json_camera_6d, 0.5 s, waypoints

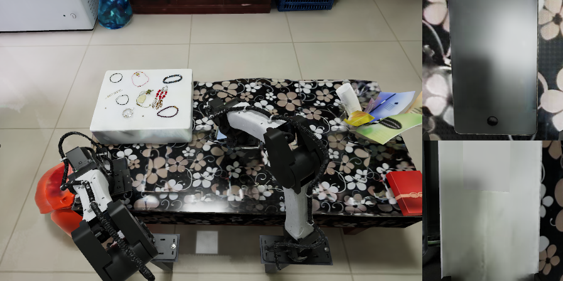R 140 6 919, 48 26 84, 87 -5 -49, 56. L -323 151 859, -7 23 97, 97 -22 12, 94. Camera 852, -2 -54 -84
{"right": {"position": [0.140, 0.006, 0.919], "rotation": [0.089, -0.965, 0.247, 0.871, -0.045, -0.489], "gripper": 0.056}, "left": {"position": [-0.323, 0.151, 0.859], "rotation": [-0.242, -0.947, 0.209, 0.968, -0.221, 0.119], "gripper": 0.094}}

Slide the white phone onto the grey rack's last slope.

{"right": {"position": [0.133, 0.018, 0.946], "rotation": [0.056, -0.975, 0.213, 0.841, -0.069, -0.537], "gripper": 0.016}, "left": {"position": [-0.323, 0.151, 0.859], "rotation": [-0.242, -0.947, 0.210, 0.968, -0.221, 0.119], "gripper": 0.094}}
